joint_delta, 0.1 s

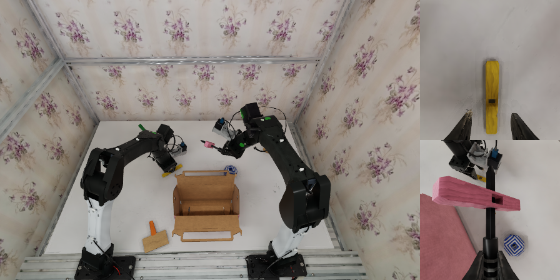R joints 14 99 95 -63 -31 -38, 359 -125 228, 20 57 -80, 87 -48 -13, 15. L joints -22 124 94 -51 7 32, 408 119 38, 11 -17 -98, -82 -58 1, 44. Camera -141 -57 885, 65 -1 -76, -1 -100 1

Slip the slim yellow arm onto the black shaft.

R500501500500500500485 L496520493523497497501
